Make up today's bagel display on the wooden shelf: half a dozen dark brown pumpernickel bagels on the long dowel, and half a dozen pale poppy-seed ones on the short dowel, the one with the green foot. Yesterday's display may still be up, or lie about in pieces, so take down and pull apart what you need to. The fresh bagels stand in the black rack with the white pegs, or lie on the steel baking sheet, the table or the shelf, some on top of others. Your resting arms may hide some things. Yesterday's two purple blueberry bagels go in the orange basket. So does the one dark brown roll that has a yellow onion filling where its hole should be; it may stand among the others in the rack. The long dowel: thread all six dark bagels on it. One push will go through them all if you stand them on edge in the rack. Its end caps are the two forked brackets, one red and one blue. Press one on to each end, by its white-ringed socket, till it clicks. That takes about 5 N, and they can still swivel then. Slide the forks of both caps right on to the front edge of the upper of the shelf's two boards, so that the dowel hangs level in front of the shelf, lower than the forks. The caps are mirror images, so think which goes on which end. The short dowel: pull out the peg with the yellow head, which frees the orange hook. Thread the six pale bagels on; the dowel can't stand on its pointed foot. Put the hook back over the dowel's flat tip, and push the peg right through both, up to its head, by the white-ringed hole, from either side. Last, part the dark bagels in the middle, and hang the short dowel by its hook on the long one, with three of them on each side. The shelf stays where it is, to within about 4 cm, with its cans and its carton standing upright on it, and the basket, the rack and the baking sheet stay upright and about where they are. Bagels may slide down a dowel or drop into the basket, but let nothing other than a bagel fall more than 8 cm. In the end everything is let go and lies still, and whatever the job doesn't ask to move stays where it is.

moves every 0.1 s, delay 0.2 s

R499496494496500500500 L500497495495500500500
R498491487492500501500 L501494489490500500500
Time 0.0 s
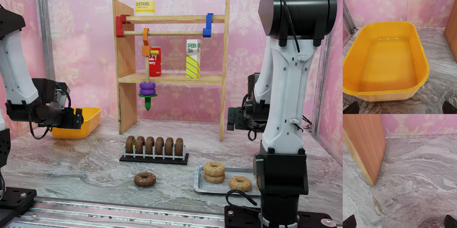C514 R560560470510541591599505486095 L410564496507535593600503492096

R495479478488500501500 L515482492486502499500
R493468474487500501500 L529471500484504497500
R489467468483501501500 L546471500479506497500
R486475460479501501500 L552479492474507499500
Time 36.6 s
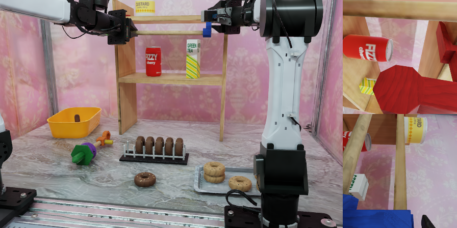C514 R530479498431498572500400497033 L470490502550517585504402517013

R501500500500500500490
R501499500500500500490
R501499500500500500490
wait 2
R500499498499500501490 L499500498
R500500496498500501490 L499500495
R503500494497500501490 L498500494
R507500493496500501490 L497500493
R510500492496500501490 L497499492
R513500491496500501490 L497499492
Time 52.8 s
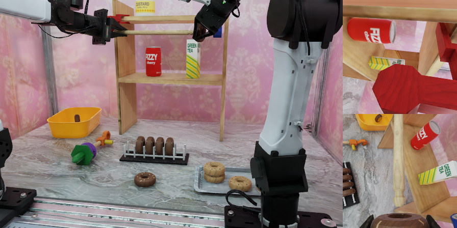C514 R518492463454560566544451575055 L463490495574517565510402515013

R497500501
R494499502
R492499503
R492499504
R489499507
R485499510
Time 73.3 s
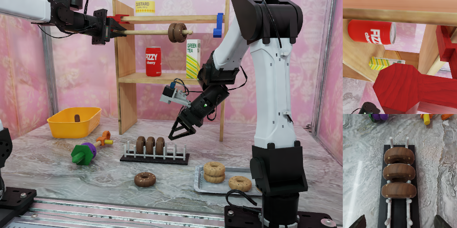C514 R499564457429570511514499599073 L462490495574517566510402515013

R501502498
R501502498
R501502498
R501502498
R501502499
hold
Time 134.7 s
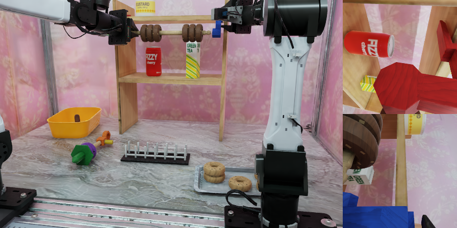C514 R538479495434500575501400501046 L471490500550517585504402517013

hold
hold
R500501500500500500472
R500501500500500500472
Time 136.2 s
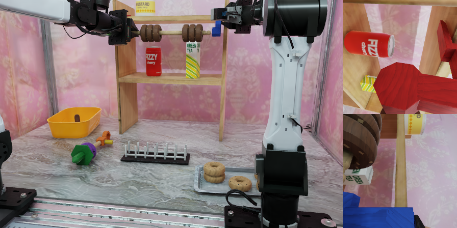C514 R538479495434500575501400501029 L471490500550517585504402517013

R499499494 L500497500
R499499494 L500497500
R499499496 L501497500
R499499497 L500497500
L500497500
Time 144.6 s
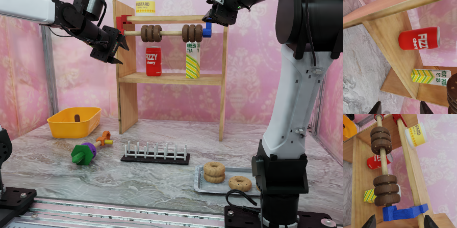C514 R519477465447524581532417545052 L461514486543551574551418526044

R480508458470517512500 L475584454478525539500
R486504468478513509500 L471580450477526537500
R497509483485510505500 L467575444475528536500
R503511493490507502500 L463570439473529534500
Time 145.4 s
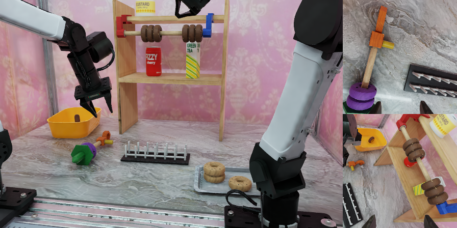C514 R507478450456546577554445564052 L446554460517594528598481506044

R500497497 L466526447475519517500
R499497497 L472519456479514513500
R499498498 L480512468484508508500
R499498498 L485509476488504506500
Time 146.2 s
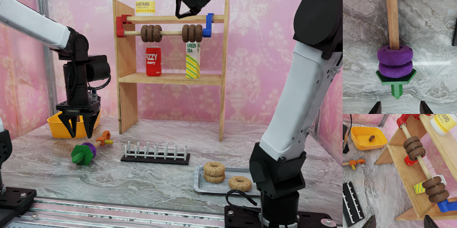C514 R507477449456546577554445564052 L436563446501600503598499482044

L492505487493499503500
L495503491496499502500
L497502495
L499500498
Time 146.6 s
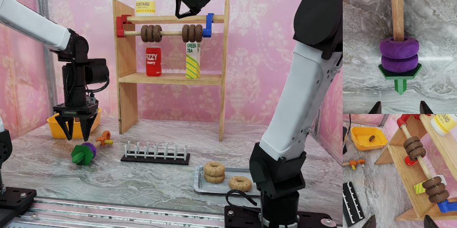C514 R507477449456546577554445564052 L434564442498600497598501482044

hold
hold
L501499501
L501499501
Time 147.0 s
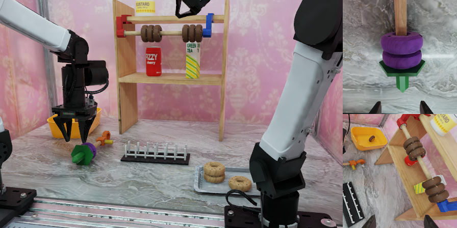C514 R507477449456546577554445564052 L434565441498600496598502483044

L501499501
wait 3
L501499501
L503509503500499499500
L505518506500498498500
L505527505
L504532504498498499500
L502531502
L502528502499498500500
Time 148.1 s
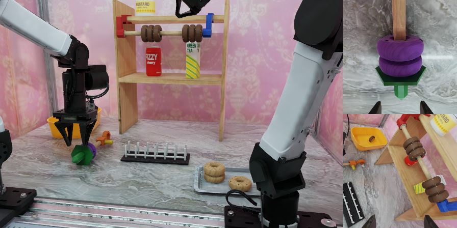C514 R507477449456546577554445564052 L434570441498600495599501483044

L501522501
L501518501499499500500
L501512501
L501508502
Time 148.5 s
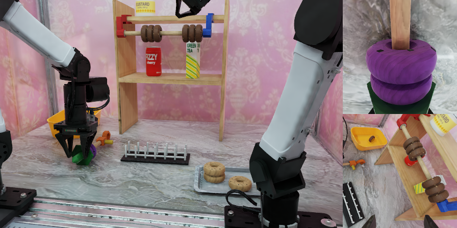C514 R507477449456546577554445564052 L434577441498600494599501485044

L500506501
L500505500
L499505500
L499505499
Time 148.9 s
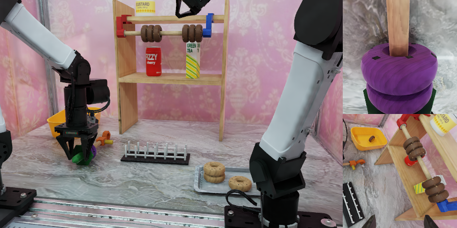C514 R507477449456546577554445564052 L434578441499600494599500485044

L499504499
L499503500
hold
hold
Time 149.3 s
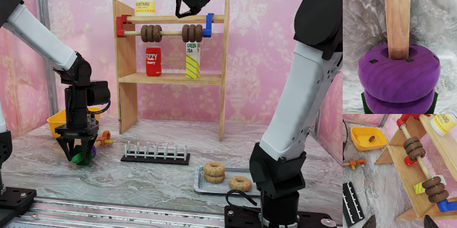C514 R507477449456546577554445564052 L434579441498600493599501485044

hold
hold
hold
L500500499500500500465
L500500500500500500465
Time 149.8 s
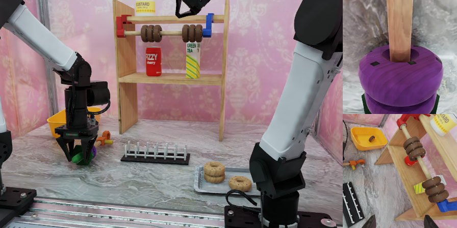C514 R507477449456546577554445564052 L434579441498600493599501485044

L500500500501500500482
L500500500501500500490
L500500500501500500490
L500500500501500500490
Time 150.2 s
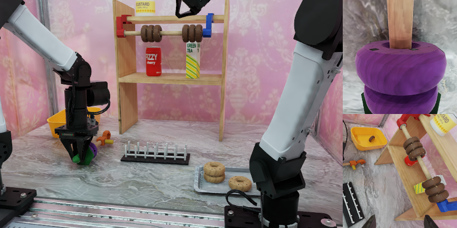C514 R507477449456546577554445564052 L434579441499600493599500485020

R496504503499500499500 L498488497499501501490
R491508505498500499500 L496477494498501502490
R483515510495499498500 L500463497500502499490
R477521515493499497500 L506452501502504496490
R471526519491499496500 L520440509511510486490
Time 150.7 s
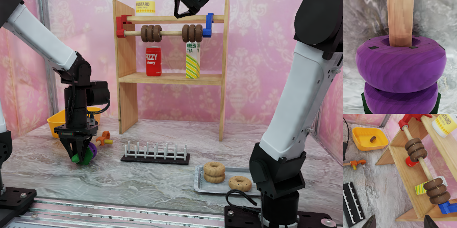C514 R504478449455547576552445566052 L433577440497599490599502485020

R468527519491499497500 L531434513516516478490
R468526519491499497500 L535427510521520473490
R469526518491499497500 L538423508524523471490
R469524518491499497500 L534427503524523473490
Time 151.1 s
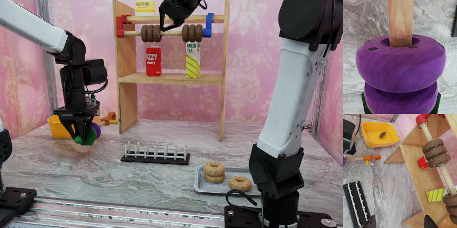C514 R494488454454557568546449573052 L439560443513599503596488476020

R469524517491499497500 L530431501524522476490
R474523516492499497500 L525442501520518481490
R478522515493500498500 L522450503518514484490
R484520513495501498500 L518462505514510487490
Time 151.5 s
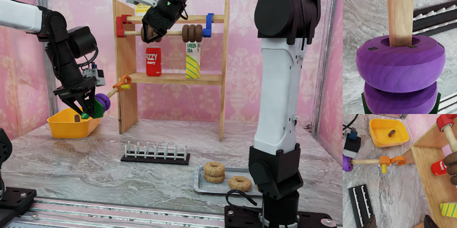C514 R483495460454563562541453578052 L445544442535592517586475456020

R486517512496501499500 L515470505511507490490
R490514511 L513475506509505492490
R492511511 L513476507508504492490
R494507508 L513476507508504492490
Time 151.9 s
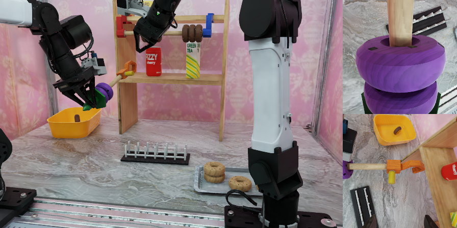C514 R478501463455567559539456581052 L446540442540590519583474451020

R496505506 L513476507508504492490
R497507505 L511479506508504493490
R498508504 L508485504506503495490
R498508504 L504493502503501498490
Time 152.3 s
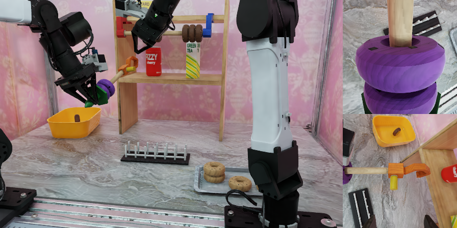C514 R477501464455566560540455580052 L449536443544587522580472447020

R498509504497501500500 L502498501
R499508503
R500506502
L499501501
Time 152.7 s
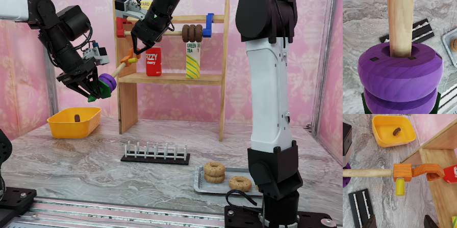C514 R477503465455567559540456580052 L450534443547585524579472445020

L499501501
L499502501
L499502501
L499502501
L499502501
L499502501
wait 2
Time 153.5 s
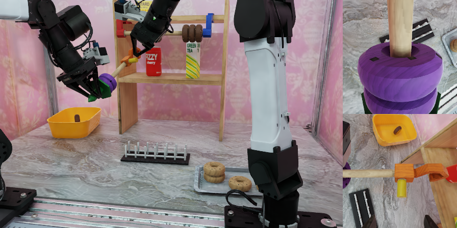C514 R477503465455567559541456580052 L450534443547585524579472445020

hold
R495503507505498504500
R490505516509496509500
R490509518509497509500
R491501519509498508500
R489492518509498507500
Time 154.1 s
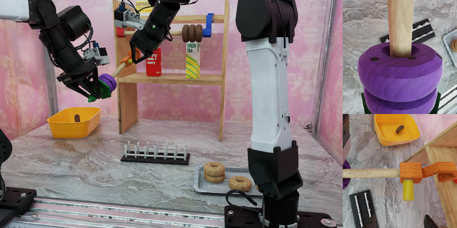C514 R475512468453567558541458581052 L450534443546585524579473446020

R487491516508498505500
R489497515506498503500
R490505514503499500500
R493507511
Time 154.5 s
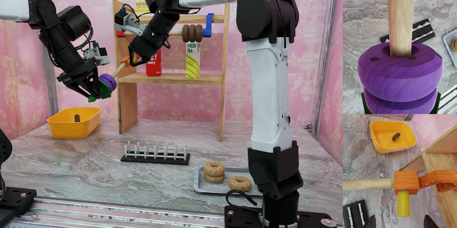C514 R473510471449560561543456579052 L450534443546585524579472446020

R495504508
R497497506
R498495505503499500500
R498495505503499500500
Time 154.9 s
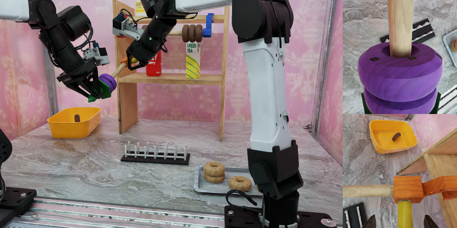C514 R471513473449561561542456579052 L450534443546585524579472446020

R498495505503499500500
R498495504
R499496504
R499496502
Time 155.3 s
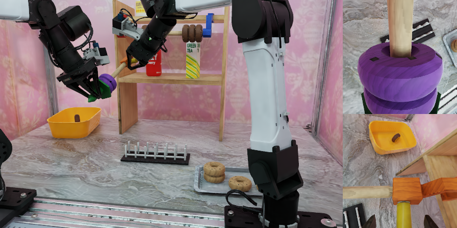C514 R471513473449561561541455579052 L450534443546585524579473446020

R500497501
hold
hold
hold
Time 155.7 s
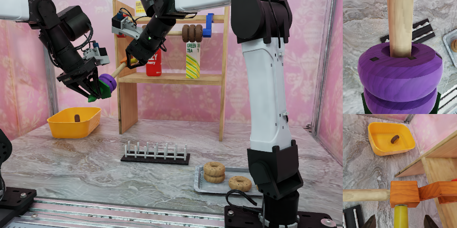C514 R471512474448560562541454579052 L450534443546585524579473446020

R501500500500500500460
R501500500500500500460
R500500500500500500473
R500500500500500500492
